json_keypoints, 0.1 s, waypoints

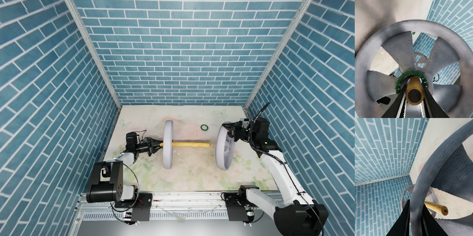R 324 -205 275, 70 59 -41, -32 -26 -91, 16. L 285 161 139, 32 -93 -20, 57 2 82, 29. Camera -109 75 879, 63 -2 -77, -1 -100 1
{"right": {"points": [239.9, -275.5, 324.0, 329.3, -200.3, 291.1, 317.9, -209.8, 258.3]}, "left": {"points": [246.5, 272.6, 163.2, 298.8, 162.0, 159.3, 271.0, 161.0, 119.2]}}

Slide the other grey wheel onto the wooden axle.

{"right": {"points": [220.6, -273.6, 343.4, 303.5, -187.2, 331.1, 301.7, -190.6, 311.5]}, "left": {"points": [245.9, 272.4, 163.0, 290.3, 161.6, 146.9, 278.8, 161.2, 130.6]}}
